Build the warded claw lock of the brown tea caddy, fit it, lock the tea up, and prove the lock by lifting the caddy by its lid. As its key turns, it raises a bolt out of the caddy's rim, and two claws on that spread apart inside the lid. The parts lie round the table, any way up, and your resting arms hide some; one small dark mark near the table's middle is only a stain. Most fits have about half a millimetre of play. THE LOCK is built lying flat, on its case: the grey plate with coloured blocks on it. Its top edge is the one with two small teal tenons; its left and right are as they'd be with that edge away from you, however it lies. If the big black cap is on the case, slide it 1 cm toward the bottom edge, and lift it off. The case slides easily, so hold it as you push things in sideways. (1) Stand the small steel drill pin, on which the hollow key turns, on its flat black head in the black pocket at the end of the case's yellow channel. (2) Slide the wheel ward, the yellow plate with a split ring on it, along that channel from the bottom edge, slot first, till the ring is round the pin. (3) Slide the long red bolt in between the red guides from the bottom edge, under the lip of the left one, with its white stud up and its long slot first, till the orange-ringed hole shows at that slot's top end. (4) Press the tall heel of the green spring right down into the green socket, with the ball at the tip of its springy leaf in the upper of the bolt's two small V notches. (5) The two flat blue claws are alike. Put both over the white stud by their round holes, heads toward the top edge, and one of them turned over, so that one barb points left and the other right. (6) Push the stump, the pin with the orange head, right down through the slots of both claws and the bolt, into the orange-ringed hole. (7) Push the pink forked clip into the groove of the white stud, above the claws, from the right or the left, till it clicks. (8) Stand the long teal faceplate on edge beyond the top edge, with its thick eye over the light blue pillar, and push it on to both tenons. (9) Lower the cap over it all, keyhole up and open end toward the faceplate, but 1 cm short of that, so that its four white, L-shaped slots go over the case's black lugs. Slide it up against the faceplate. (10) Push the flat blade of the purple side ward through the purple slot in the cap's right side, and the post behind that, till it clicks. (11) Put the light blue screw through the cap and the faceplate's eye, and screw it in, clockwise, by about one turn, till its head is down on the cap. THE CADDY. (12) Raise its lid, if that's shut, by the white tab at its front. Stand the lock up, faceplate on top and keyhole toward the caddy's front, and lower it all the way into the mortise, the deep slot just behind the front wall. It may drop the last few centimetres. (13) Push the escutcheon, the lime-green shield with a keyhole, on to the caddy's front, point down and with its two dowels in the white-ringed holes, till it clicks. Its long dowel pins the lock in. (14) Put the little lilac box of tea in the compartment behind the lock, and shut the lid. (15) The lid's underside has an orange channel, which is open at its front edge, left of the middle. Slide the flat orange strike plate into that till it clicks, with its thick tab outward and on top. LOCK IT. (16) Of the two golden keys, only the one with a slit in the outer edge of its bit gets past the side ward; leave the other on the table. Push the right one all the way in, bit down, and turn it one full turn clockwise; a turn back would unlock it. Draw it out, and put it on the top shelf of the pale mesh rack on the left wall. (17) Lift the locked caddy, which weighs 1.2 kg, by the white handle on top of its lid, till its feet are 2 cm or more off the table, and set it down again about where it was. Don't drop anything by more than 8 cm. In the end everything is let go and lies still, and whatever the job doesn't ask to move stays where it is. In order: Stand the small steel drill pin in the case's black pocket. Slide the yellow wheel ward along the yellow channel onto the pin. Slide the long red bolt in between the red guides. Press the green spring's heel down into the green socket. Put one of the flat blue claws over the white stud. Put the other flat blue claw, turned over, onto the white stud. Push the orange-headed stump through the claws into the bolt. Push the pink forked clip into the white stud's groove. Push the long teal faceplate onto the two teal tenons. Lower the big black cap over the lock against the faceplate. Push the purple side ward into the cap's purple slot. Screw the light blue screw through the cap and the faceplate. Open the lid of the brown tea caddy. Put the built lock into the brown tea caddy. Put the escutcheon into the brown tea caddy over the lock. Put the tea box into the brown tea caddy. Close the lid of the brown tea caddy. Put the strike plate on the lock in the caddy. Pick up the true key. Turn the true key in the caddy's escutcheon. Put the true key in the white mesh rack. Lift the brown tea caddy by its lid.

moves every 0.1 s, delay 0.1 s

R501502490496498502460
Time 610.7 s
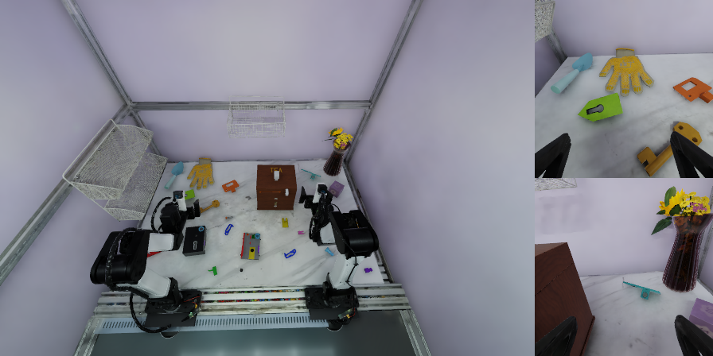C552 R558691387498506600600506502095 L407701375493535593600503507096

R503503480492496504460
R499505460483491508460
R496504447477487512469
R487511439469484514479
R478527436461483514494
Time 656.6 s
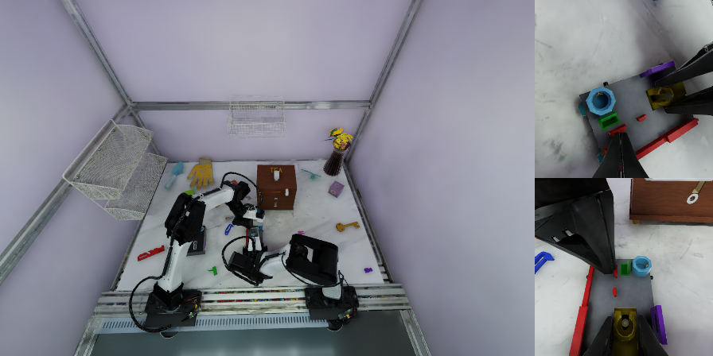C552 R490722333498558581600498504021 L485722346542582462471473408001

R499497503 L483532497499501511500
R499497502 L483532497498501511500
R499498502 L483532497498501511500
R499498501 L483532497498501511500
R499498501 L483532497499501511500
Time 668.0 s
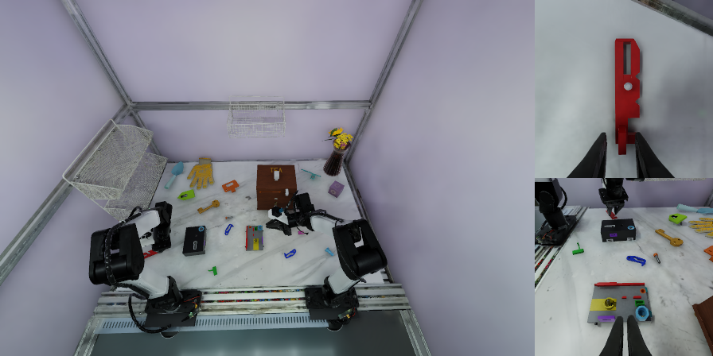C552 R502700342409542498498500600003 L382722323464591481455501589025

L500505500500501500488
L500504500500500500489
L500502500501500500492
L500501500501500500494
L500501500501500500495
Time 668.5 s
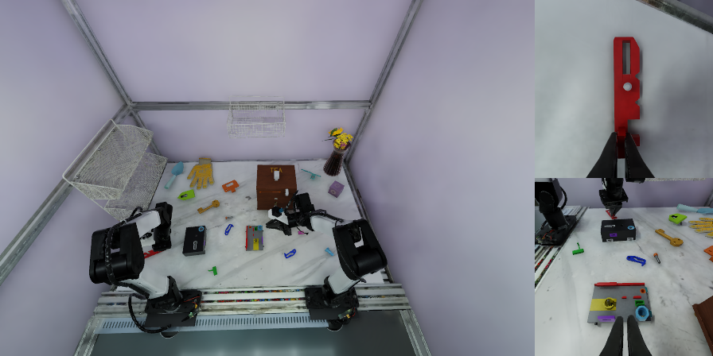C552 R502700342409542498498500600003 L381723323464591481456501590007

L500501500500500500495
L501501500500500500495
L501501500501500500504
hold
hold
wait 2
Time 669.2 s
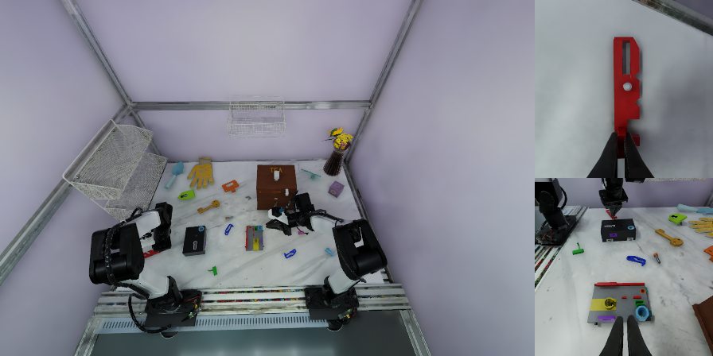C552 R502700342409542498498500600003 L381723323463591482456500590006

L501497499
L501493499
L504474499499501499500
L507456498499503499500
L528446493500516499500
L550447487500528499500
L567459475497537499500
L569470467494538500500
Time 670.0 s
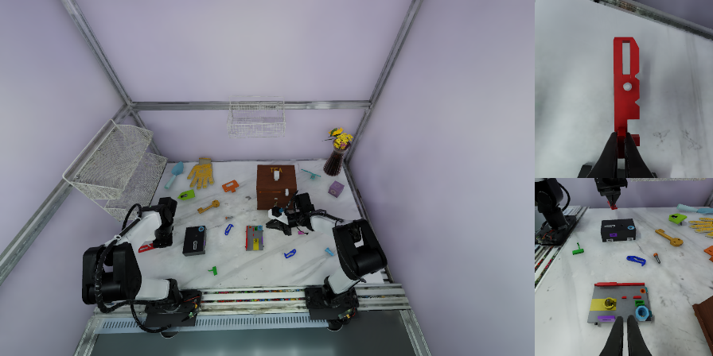C552 R502700342409542498498500600003 L391708325460592495475494597007

L566479464492537501500
L564482465493536502500
L562486467495535502500
L562488469496534501500
R494510499 L562490472498533500500
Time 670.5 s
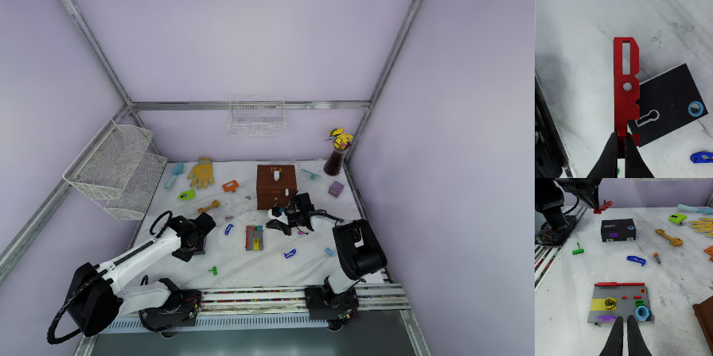C552 R502700342409542498498500600003 L424702315462591518541499591007

R487520499499500500500 L564492475498533500500
R479538500 L566497477498534500500
R472556498497500499500 L567501478498535500500
R477554500498501499500 L571506479499536498500
R483540504 L575509480499538497500
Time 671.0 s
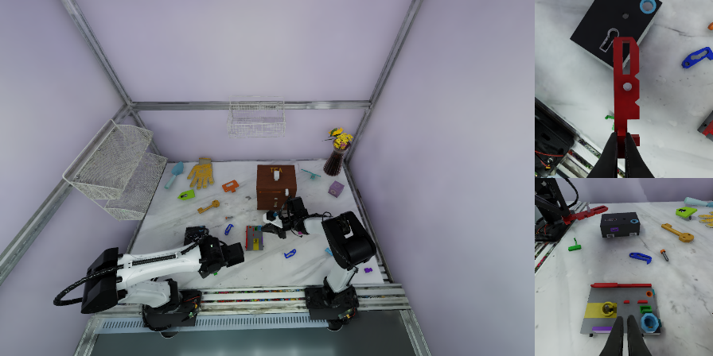C552 R496711340410543495496503600003 L448703306471590531578503563007

R491524508503503501500 L578514481499539496500
R495519506503502501500 L581516482500541496500
R498519501 L572522487500536496500
R499519498 L563527491501531495500
R500517496 L543524499501520495500
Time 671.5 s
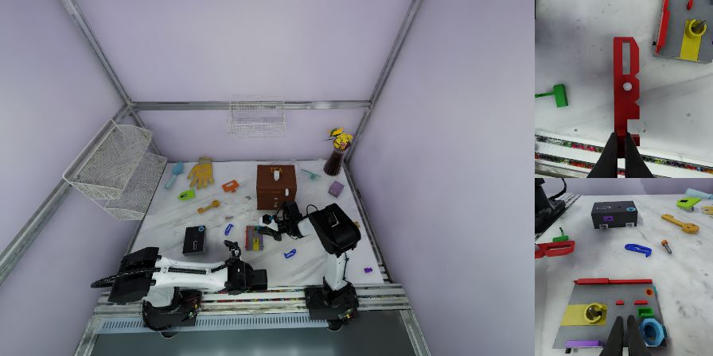C552 R493718343409542498498500600003 L474713299488591539598505518007

R500516495 L528520504501511495500
R502516494497501498500 L515512505502505496500
R503518493496501497500 L510507504502503497500
R504520491495502496500 L507502503
R505522491494502495500 L506499503
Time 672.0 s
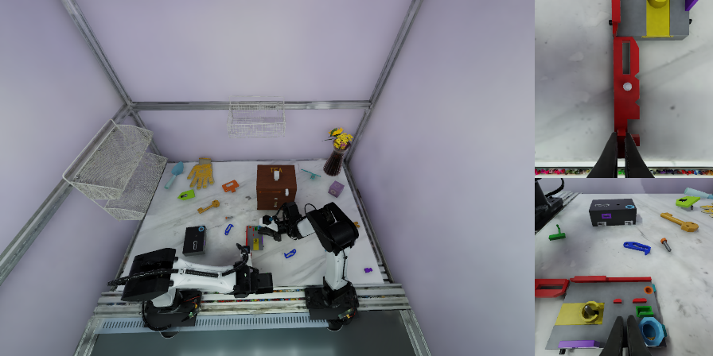C552 R493720343409542499499499600003 L482720299497592540600501505007

R507526489492502493500 L504498503
R508529488491503492500 L503498502
R510533485489503490500 L502498502
R513539483487504488500 L502498502
R513539483487504488500 L502498501
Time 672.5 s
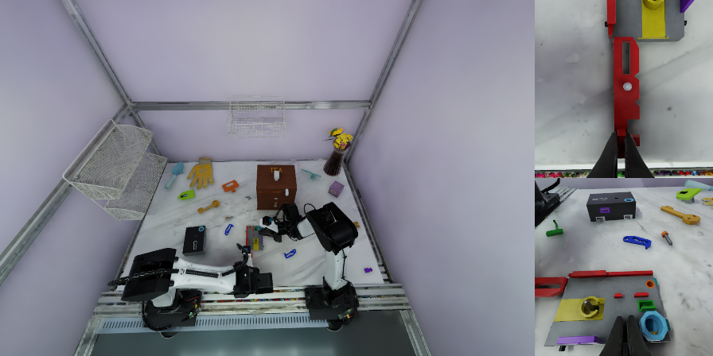C552 R494722343410544500500500600003 L483720299497591541600501504007

R512538482487504489500 L502499501
R512537483488504489500 L502499501
R512537483488504489500 L502498501
R512537483488504489500 L502498501
R512537483488504489500 L502499501
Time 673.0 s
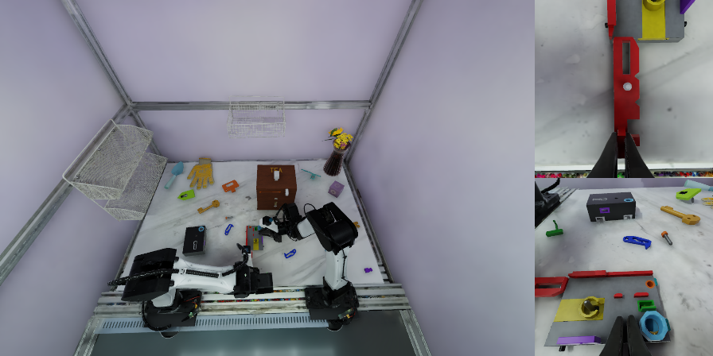C552 R494722343410544500500500600003 L483720299497591541600501504007

R512538483487504489500 L502499500
R512538483487503489500
R512538483488503489500
R512537483488503489500
R512537483488503489500
R512537483488503489500
R512537483488503489500 L500500500
R512537483488503489500 L500499500
R512537483488503489500 L500499501
R512537483488503489500 L500499502
R512537483488503489500 L500499503
R512537483488503489500 L500499504
R512537483488503489500 L500500505
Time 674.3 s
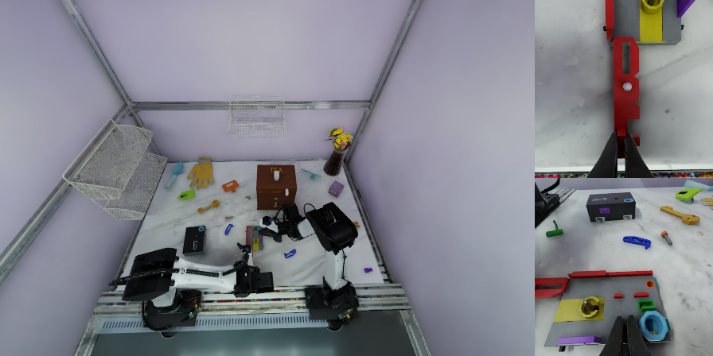C552 R494722343410544500500501600003 L483720300497591541600501504007

R512537483488503489500 L500500505
R512537483488503489500 L501500506
R512537483488503489500 L501500507
R512537483488503489500 L501500506
R512537483488503489500 L501500504
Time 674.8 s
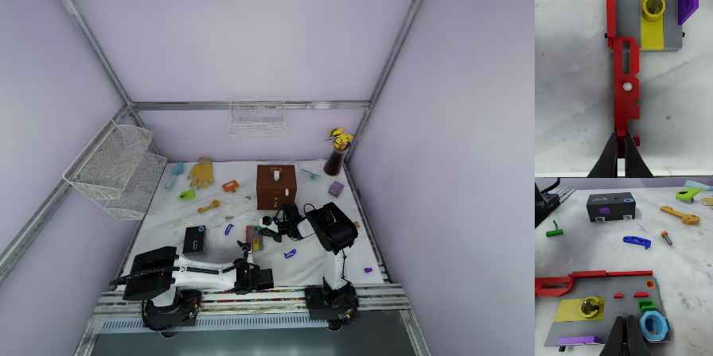C552 R494722343410544500500501600003 L483720302497591541600501505007

R512537483488503489500
R512537483488503489500
R512537483488503489500
R512537483488503489500
R512537483488503489500
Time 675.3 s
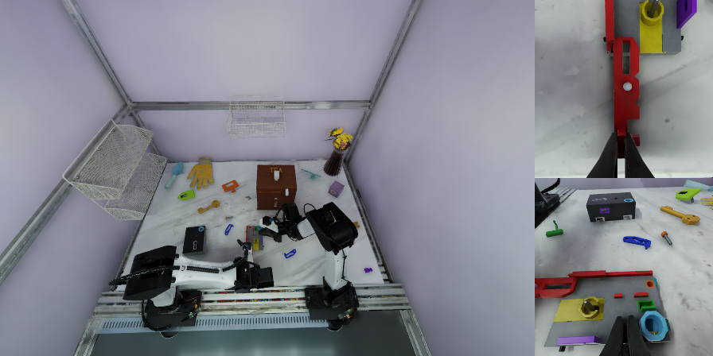C552 R494722343410544500500501600003 L483720303497591541600501504007

R512537483488503489500
R512537483488503489500
R512537483488503489500 L499500503499500500509
R512537483488503489500 L499500506
R512537483488503489500 L499500512499499499500
R512537483488503489500 L500501515
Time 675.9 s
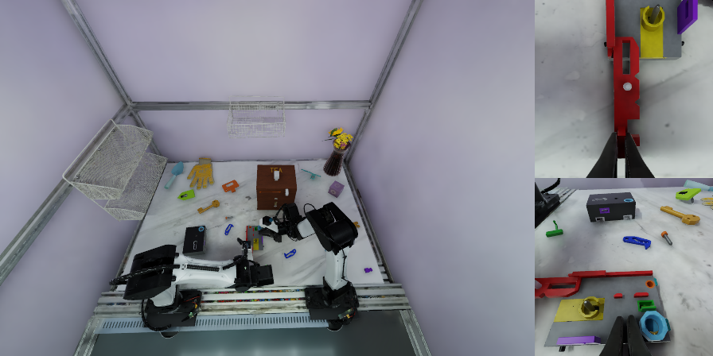C552 R494722343410544500500501600003 L483720305497591541600501505007

R512537483488503489500 L500501517
R512537483488503489500 L500501516
R512537483488503489500 L500501511
R512537483488503489500 L500501508
R512537483488503489500 L500501507
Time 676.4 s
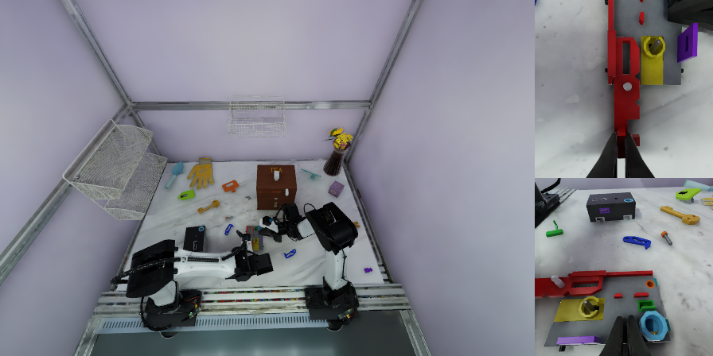C552 R494722343410544500500501600003 L483720311498591541600499506007

R512537483488503489500 L500501508
R512537483488503489500 L500501508
R512537483488503489500 L501501505
R512537483488503489500 L501501504
R512537483488503489500 L501501505
